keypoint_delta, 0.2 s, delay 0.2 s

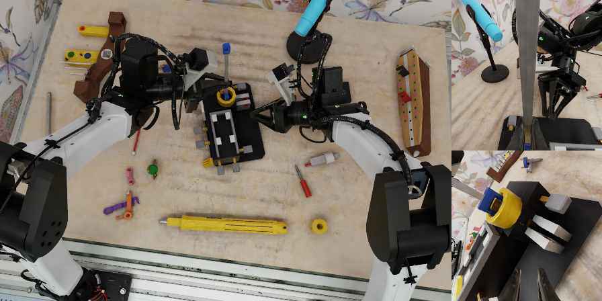R 71 715 278, -88 45 16, 45 68 57, 18. L -8 614 312, 95 26 20, 20 0 -98, 6. Camera 764, -1 97 25, 100 1 0

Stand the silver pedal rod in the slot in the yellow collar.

R500500500 L500511500499500506501500493
